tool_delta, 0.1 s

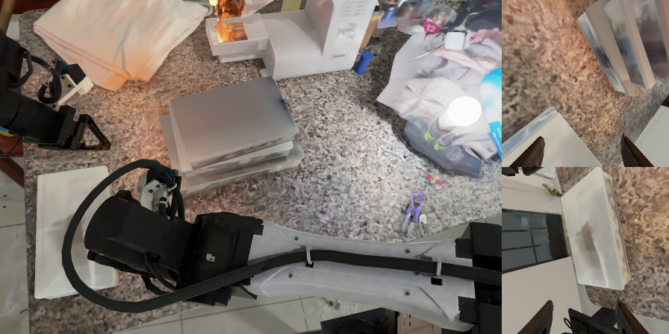R -156 532 138, -65 71 27, 73 68 -4, 55. L -237 577 327, 56 82 11, 81 -51 -27, 66. Camera 703, 8 89 45, 100 -9 0

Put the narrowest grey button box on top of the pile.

R459509524494502508499 L503477505498497514499
